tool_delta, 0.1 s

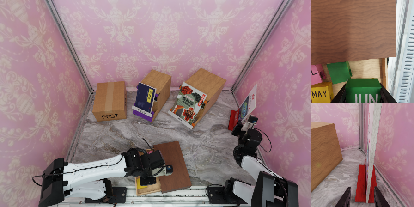R 492 717 450, 37 19 91, 93 0 -38, 32. L -14 787 188, 27 96 3, 9 1 -100, 46. Camera 885, 0 77 63, 100 0 0

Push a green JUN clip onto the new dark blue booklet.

R515469490511505496501 L515469480508513497454
